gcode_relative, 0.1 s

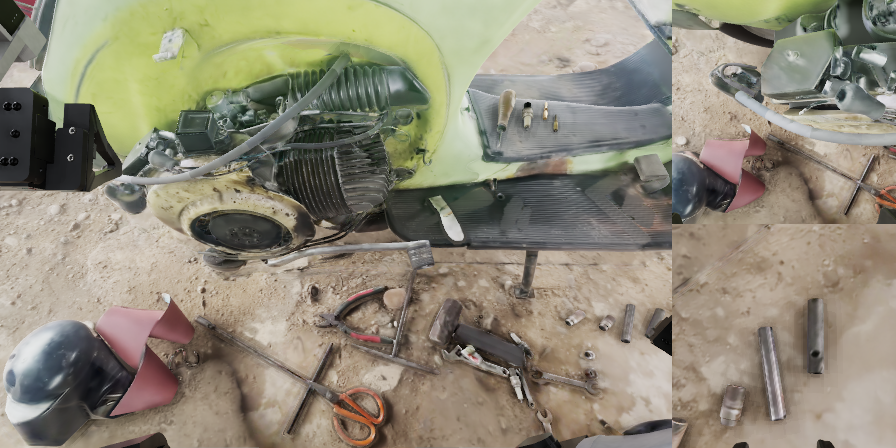R 211 -600 123, 48 -40 -78, -65 -76 -1, 32. L 268 257 506, 45 0 -89, 1 -100 0, 92. Camera 55 0 755, 52 0 -86, 0 -100 0

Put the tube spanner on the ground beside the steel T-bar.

T1 G91 G1 X-3.1 Y7.9 Z6.1 A0.0 B0.0 C0.0 S32.8
